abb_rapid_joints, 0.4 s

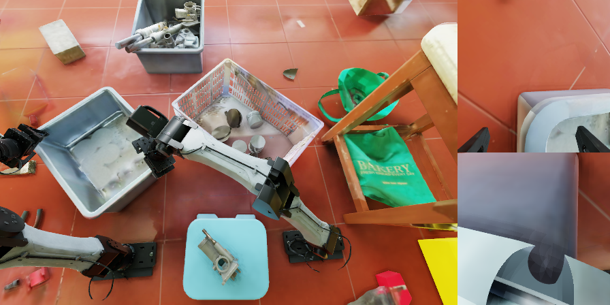R joints 57 141 137 -56 -20 114, 270 218 129, -3 59 -81, -79 -51 -34, 80. L joints 45 106 81 -38 22 -9, 361 582 116, 56 4 -83, 62 -68 39, 80. Camera 57 0 709, 37 -6 -93, -7 -100 4
T_ROB_R: MoveAbsJ [57.5,140.8,137.0,-56.0,-19.8,114.1], vmax, fine, tool0;
T_ROB_R: g_MoveTo 80.2;
T_ROB_L: MoveAbsJ [45.1,106.3,81.4,-38.0,21.7,-8.6], vmax, fine, tool0;
T_ROB_L: g_MoveTo 80.2;

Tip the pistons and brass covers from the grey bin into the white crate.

T_ROB_R: MoveAbsJ [59.4,134.9,141.5,-70.9,-16.4,110.5], vmax, fine, tool0;
T_ROB_R: g_MoveTo 80.5;
T_ROB_L: MoveAbsJ [49.2,99.6,89.8,-59.7,22.6,-2.1], vmax, fine, tool0;
T_ROB_L: g_MoveTo 79.6;
